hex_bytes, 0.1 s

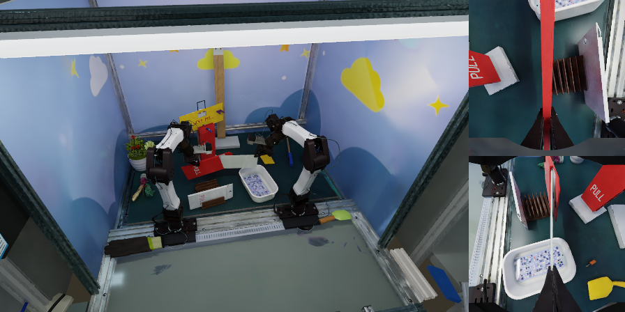R 112 838 1058, -63 78 -2, -9 -5 99, 1. L -191 869 1026, 34 93 12, 18 7 -98, 9. Camera 1051, 0 62 78, 100 0 0

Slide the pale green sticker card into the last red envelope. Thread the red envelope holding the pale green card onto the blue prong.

802804801800800800FFF800800800800800800FFF
